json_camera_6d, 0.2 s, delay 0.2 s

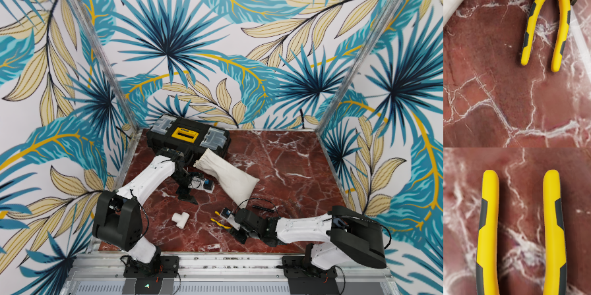R 42 341 820, -54 24 80, 50 -67 54, 42. L -94 195 786, 46 67 58, -31 73 -60, 74. Camera 868, 2 -63 -78
{"right": {"position": [0.042, 0.341, 0.820], "rotation": [-0.671, -0.700, -0.244, 0.503, -0.672, 0.543], "gripper": 0.042}, "left": {"position": [-0.094, 0.195, 0.786], "rotation": [0.834, -0.094, -0.543, -0.311, 0.734, -0.604], "gripper": 0.074}}

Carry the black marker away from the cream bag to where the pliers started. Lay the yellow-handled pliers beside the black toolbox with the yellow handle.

{"right": {"position": [0.043, 0.341, 0.818], "rotation": [-0.679, -0.695, -0.238, 0.500, -0.674, 0.543], "gripper": 0.066}, "left": {"position": [-0.094, 0.195, 0.786], "rotation": [0.835, -0.093, -0.542, -0.310, 0.733, -0.605], "gripper": 0.074}}
